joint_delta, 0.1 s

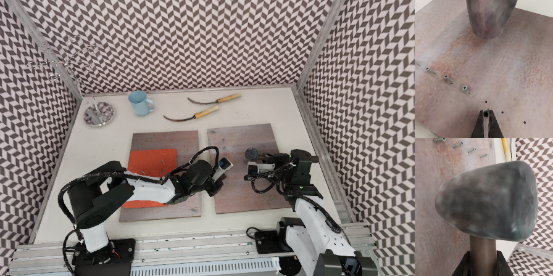R joints -8 49 15 -1 -22 -90, 278 -278 108, 80 27 -54, 57 -6 82, 24. L joints -61 109 50 24 -1 1, 234 -114 54, 40 -71 -58, -87 -49 -1, 5. Camera -97 -43 847, 54 -2 -84, -5 -100 -1

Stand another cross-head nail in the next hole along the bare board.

R500500500500500500476 L501502502502497497495
